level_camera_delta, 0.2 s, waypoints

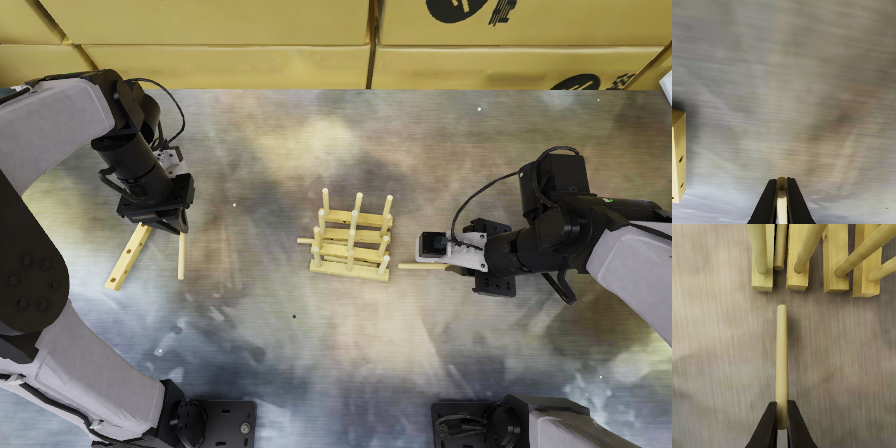R 185 518 153, -38 92 13, 9 -10 99, 8. L -270 528 226, 6 97 -23, 99 -2 15, 8. Camera 572, 0 92 40, 100 0 0

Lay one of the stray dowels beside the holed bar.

R499502496499500501492 L473502494498531502492
